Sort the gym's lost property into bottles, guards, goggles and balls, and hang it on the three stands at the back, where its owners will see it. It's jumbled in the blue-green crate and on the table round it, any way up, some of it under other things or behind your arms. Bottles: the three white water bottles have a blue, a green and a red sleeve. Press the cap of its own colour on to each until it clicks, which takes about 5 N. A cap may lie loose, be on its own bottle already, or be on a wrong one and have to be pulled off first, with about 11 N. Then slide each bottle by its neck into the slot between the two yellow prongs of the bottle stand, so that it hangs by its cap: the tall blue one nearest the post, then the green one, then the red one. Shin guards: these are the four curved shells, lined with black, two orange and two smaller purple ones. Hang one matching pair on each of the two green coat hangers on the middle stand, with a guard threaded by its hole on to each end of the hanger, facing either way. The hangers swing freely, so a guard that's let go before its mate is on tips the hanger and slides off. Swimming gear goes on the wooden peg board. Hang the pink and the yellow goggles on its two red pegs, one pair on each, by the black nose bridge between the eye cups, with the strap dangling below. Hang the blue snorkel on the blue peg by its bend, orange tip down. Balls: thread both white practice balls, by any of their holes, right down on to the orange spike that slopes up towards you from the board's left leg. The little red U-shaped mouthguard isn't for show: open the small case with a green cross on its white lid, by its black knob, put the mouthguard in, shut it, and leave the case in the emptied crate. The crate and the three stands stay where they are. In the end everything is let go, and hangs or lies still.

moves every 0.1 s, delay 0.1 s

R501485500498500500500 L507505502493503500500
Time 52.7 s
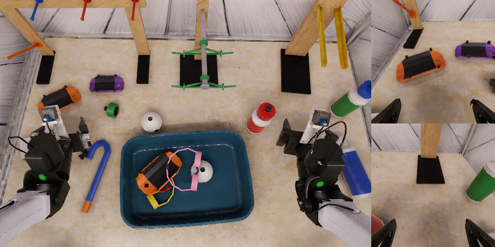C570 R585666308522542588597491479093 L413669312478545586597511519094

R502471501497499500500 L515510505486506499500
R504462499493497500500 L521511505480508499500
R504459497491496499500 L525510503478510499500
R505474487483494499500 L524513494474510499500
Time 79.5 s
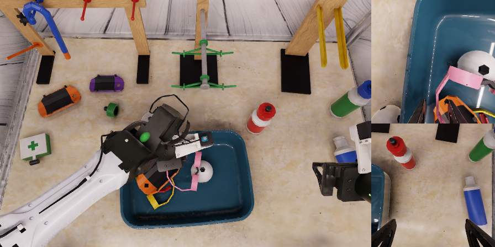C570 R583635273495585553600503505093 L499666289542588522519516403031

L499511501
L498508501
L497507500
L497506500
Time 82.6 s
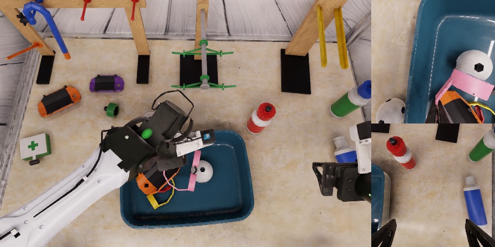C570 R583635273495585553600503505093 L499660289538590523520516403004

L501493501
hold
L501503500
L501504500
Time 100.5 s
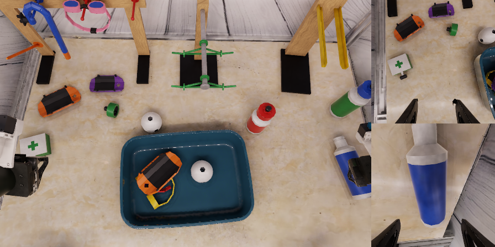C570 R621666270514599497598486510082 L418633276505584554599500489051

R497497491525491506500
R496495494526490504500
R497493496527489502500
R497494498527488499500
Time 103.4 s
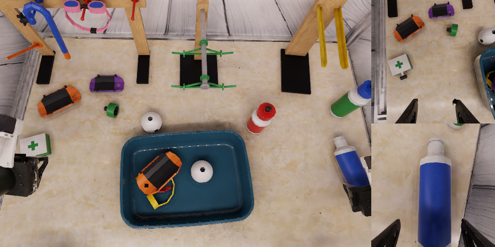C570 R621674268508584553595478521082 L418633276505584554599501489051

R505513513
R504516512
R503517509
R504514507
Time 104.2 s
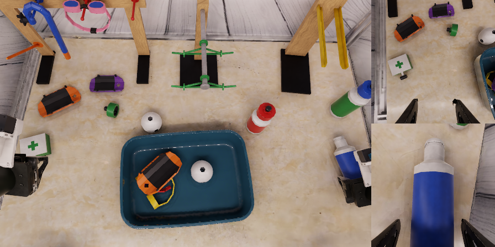C570 R622680273508583555595477521082 L418633276505584554599501489051

R502511503
R501509501
R501507500
R500507499497501500500
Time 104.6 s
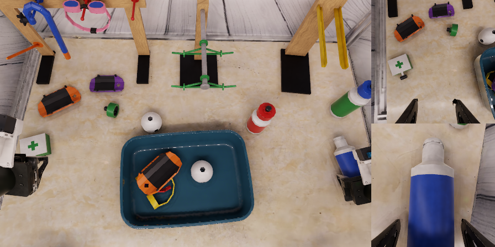C570 R623681274508583556595476521082 L418633276505584554599501489051

R500507499497501500500
R500507499497501500500
R500506499
R500504499
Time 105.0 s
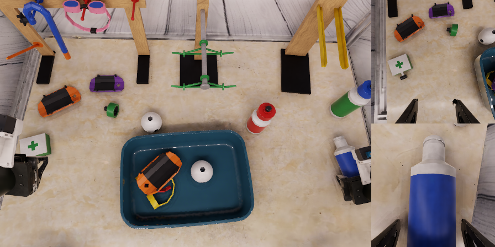C570 R623682274508584554595477521082 L418633276505584554599501489051

hold
hold
hold
hold
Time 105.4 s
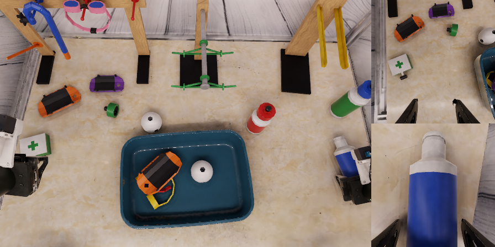C570 R623683274509584553595477520082 L418633276505584554599501489051

R499501500500500501460
R499501500500500501460
R500500500500500500478
R499500500500500501485
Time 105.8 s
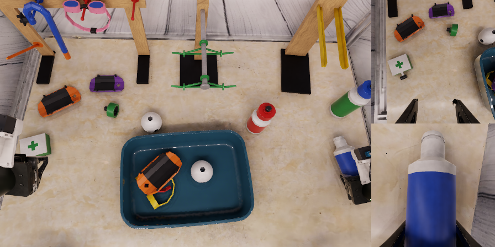C570 R623683274509584553595477520057 L418633276505584554599501489051

R499500500500500501485
R499500500500500501485
R500491499
R500482499
R500469499
R501457500
R504459503503500498490
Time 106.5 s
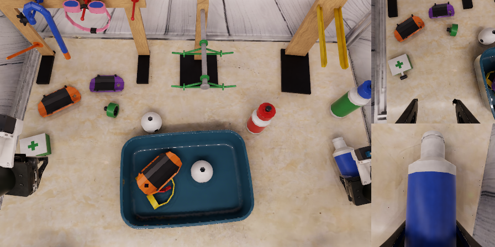C570 R622681273507586551596480521058 L418633276505584554599501489051

R505468505504500497490
R503481503503500498490
R503487502
R505485505503500497490
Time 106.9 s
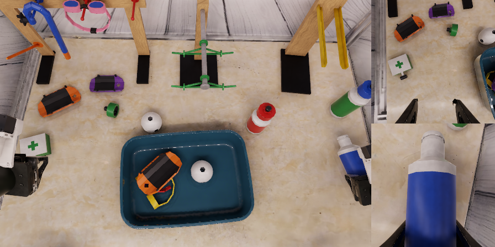C570 R622676273506586551596481521058 L418633276505584554599501489051

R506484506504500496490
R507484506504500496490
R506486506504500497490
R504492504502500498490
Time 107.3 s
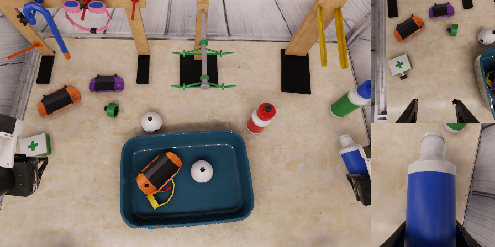C570 R622673274508585552595478520056 L418633276505584554599501489051

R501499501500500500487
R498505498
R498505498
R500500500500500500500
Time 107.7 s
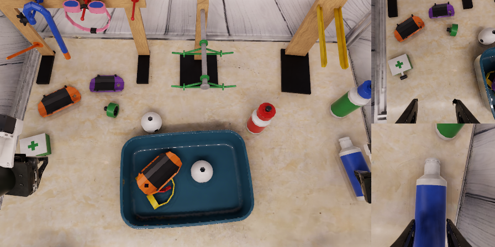C570 R624670275510584554595476520041 L418633276505584554599501489051

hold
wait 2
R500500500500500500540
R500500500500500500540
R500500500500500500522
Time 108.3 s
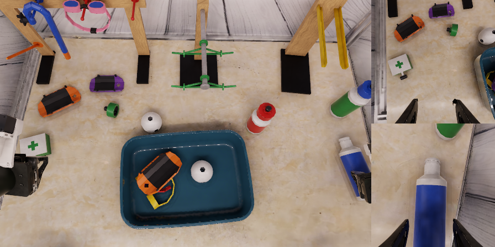C570 R624670275510584554595476520070 L418633276505584554599501489051

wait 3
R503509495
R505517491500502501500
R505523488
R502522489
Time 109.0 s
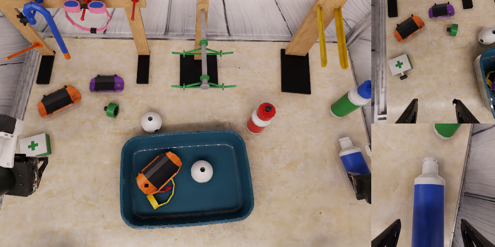C570 R625671274511583555595475518081 L418633276505584554599501489051

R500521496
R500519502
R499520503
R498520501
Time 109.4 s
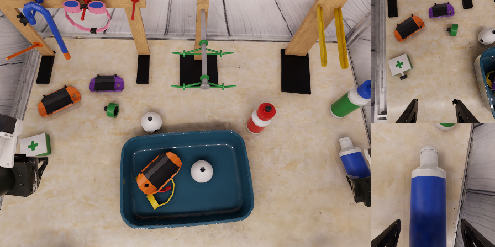C570 R626676273511583555596476517081 L418633276505584554599501489051

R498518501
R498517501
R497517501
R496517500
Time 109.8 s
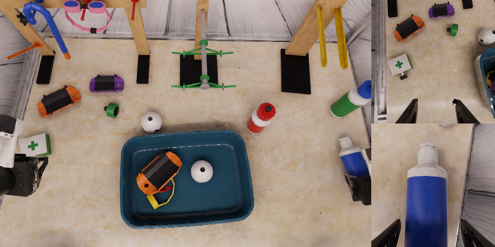C570 R627679274512583555595475517081 L418633276505584554599501489051

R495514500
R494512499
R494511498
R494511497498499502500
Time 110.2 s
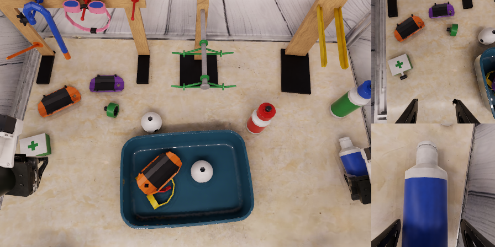C570 R627680275512582555595475517081 L418633276505584554599501489051

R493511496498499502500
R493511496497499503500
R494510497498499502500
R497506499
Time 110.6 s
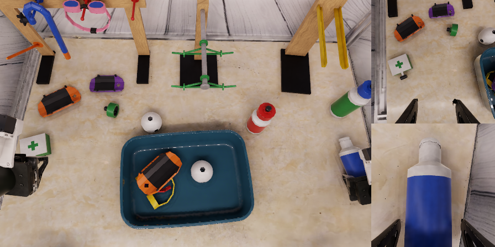C570 R627681274511583555595476518081 L418633276505584554599501489051

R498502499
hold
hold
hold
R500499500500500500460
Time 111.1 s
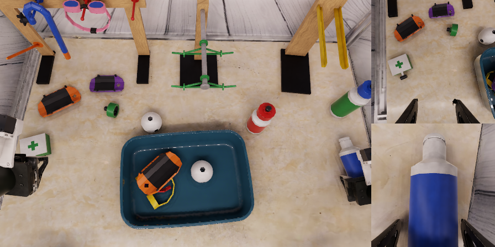C570 R626683274510584554596477518081 L418633276505584554599501489051

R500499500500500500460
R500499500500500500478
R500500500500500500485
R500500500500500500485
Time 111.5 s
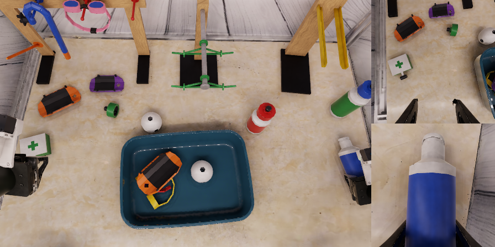C570 R626682274510584554596477518058 L418633276505584554599501489051

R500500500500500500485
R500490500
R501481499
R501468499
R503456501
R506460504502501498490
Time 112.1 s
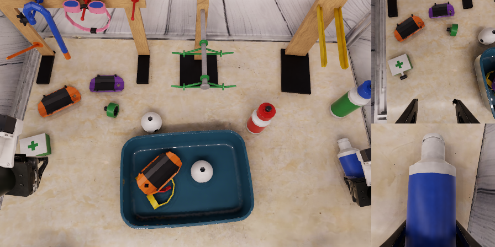C570 R625680273508585552596480519058 L418633276505584554599501489051

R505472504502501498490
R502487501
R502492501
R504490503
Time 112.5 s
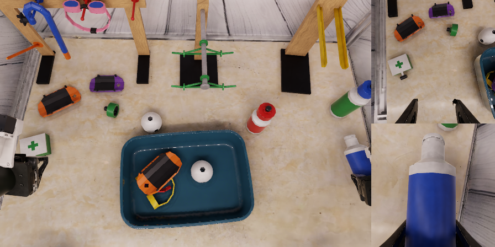C570 R625674273508585552596480519058 L418633276505584554599501489051

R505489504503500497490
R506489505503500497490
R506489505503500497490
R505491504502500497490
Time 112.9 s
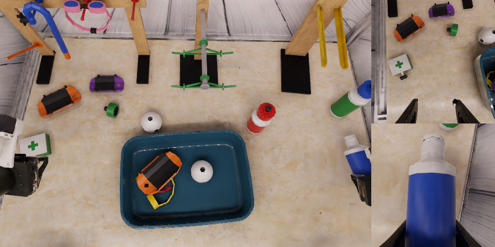C570 R625673273508585552596479519058 L418633276505584554599501489051

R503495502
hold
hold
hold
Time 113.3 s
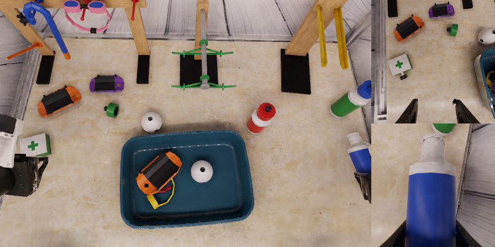C570 R626671274510584554596477518058 L418633276505584554599501489051

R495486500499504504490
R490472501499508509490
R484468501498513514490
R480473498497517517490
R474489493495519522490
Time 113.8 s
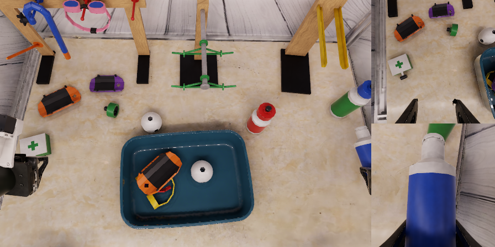C570 R625662276509583555598481512058 L418633276505584554599501489051

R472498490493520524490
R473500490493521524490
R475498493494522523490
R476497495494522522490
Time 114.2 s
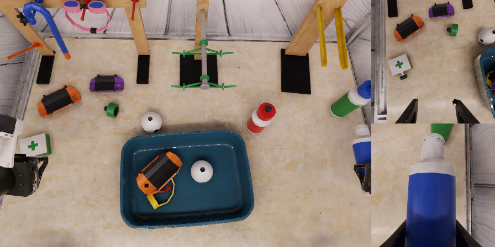C570 R618659275501586550600501495058 L418633276505584554599501489051

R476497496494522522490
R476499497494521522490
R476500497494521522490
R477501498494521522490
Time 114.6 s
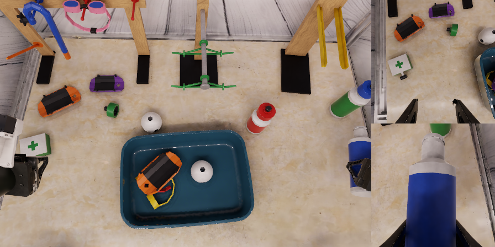C570 R611659275495588547595519475058 L418633276505584554599501489051

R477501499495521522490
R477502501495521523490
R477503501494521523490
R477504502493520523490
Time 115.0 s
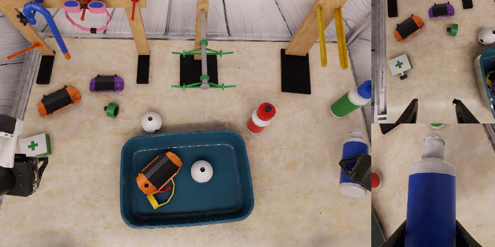C570 R606658275488588545583534456058 L418633276505584554599501489051

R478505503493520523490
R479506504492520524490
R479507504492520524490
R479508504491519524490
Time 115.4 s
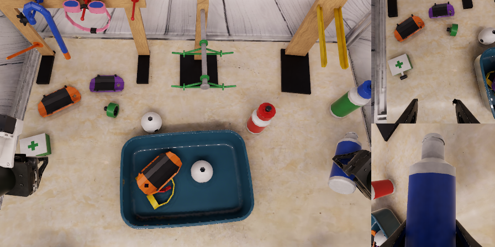C570 R600659276480587545566546441058 L418633276505584554599501489051

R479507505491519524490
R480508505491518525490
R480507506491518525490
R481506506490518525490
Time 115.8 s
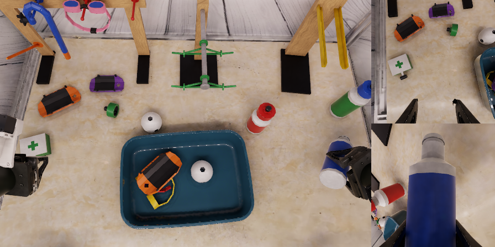C570 R596660278470584545544553428058 L418633276505584554599501489051

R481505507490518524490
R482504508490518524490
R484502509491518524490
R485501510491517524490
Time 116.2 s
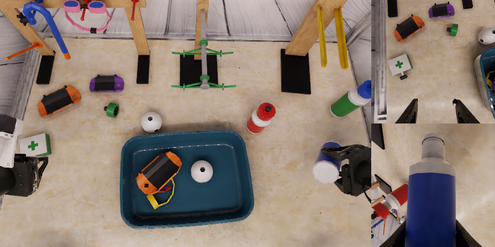C570 R591660280461581544519554418058 L418633276505584554599501489051

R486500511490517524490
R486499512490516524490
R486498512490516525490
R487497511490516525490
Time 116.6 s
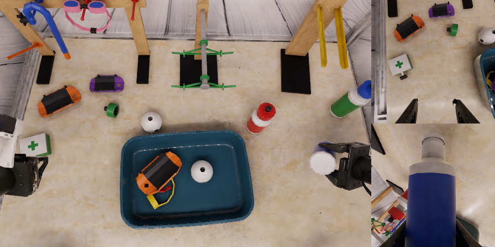C570 R588660283453575546495550413058 L418633276505584554599501489051

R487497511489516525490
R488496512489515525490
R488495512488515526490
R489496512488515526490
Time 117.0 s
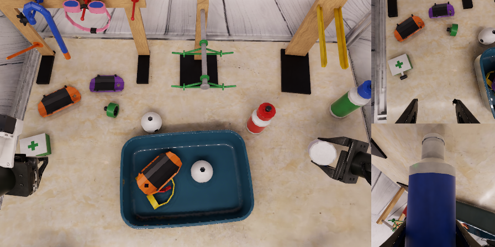C570 R586658287446569549472540413058 L418633276505584554599501489051

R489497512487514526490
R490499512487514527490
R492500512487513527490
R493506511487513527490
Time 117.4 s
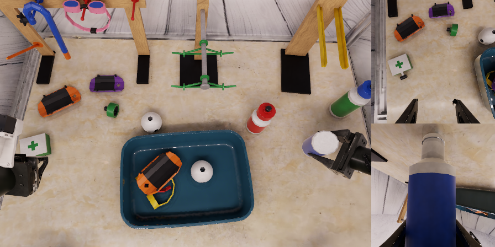C570 R585657291440561551452524415058 L418633276505584554599501489051

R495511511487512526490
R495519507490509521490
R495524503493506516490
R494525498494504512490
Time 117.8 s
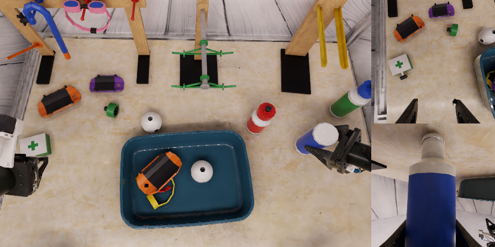C570 R585659295435554554441508420058 L418633276505584554599501489051

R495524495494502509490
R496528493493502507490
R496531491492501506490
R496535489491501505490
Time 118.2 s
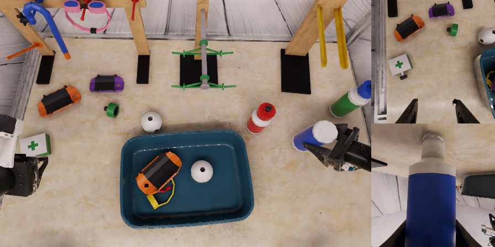C570 R584659297433548557439508421058 L418633276505584554599501489051

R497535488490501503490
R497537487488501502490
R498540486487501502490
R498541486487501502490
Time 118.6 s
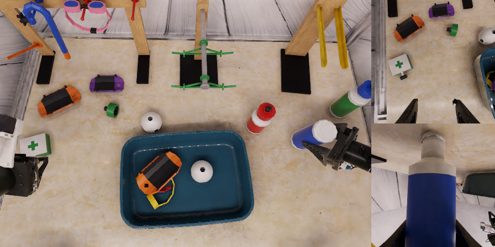C570 R584659298431544558439509421058 L418633276505584554599501489051

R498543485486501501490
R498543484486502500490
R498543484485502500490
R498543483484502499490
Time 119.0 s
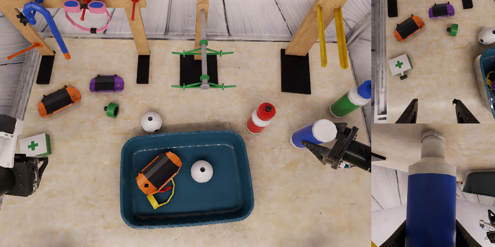C570 R583659299430541558440509421058 L418633276505584554599501489051

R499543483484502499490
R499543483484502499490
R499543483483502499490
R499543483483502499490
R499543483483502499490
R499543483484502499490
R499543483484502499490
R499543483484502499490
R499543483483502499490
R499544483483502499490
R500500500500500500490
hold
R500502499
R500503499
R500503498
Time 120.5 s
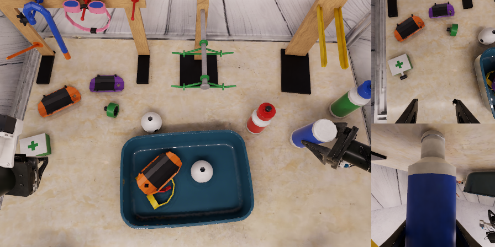C570 R584659299430541559439510421058 L418633276505584554599501489051

R500503498
R498488499499499497490
R497473501499497493490
R496465500501495486490
R494465497502493481490
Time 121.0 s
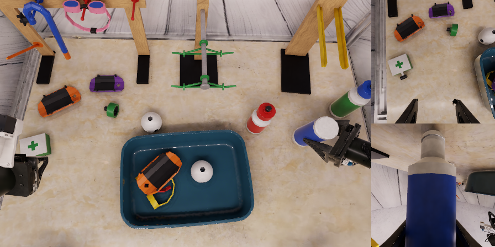C570 R584655300432544558441514421058 L418633276505584554599501489051

R494479491500492479490
R495492487497492478490
R497502485496491478490
R499504485497491476490
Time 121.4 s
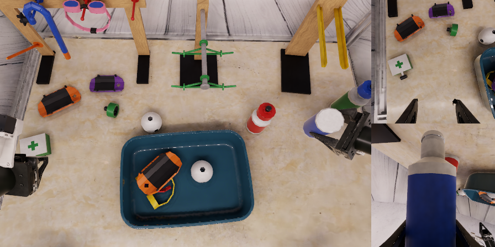C570 R583645301439556555451528417058 L418633276505584554599501489051

R501505485498490475490
R503506486498490475490
R506510486498489475490
R508513487498489474490
